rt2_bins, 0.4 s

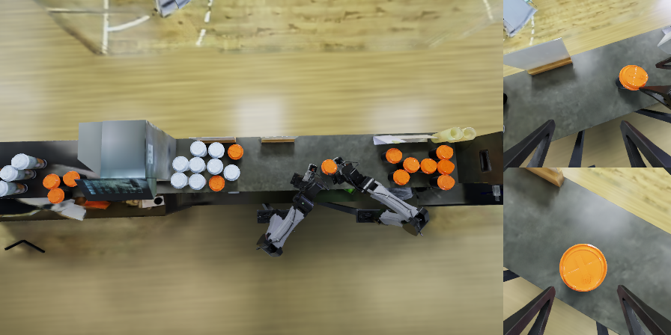R 281 -41 132, 41 24 -88, 52 -86 1, 91. L 243 165 235, 57 -19 -80, -32 -95 0, 91. Camera 197 450 1398, 8 0 -100, 0 -100 0

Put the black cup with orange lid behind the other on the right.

0 135 135 111 128 128 128 0 128 128 127 128 128 128 0
